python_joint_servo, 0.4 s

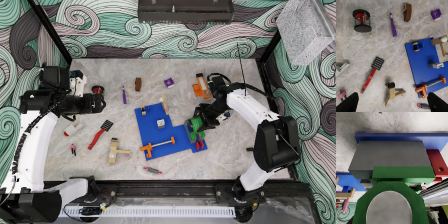R joints 16 100 71 -61 -31 90, 274 -134 109, -13 49 -86, -96 -28 -2, 58. L joints 3 71 77 -69 12 -4, 281 279 254, 46 -18 -87, 0 -98 21, 94. Camera -90 0 890, 48 -1 -88, 0 -100 1
right.servo_j([0.287, 1.746, 1.244, -1.065, -0.534, 1.578])
right.gripper.move(0.058)
left.servo_j([0.049, 1.240, 1.338, -1.196, 0.205, -0.069])
left.gripper.move(0.094)

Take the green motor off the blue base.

right.servo_j([0.278, 1.788, 1.304, -1.025, -0.538, 1.569])
right.gripper.move(0.017)
